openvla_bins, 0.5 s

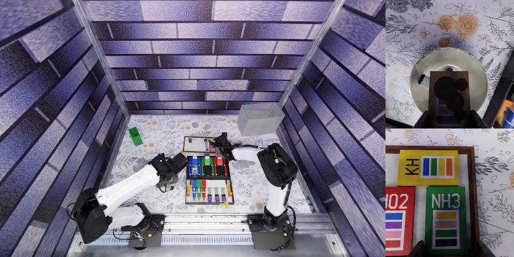R 193 144 1006, 6 7 100, 100 3 -6, 52. L -130 256 785, -13 40 90, 95 -22 24, 43. Camera 886, 0 -65 -76

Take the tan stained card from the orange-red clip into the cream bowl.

128 128 129 127 128 128 142 128 128 128 128 128 128 87
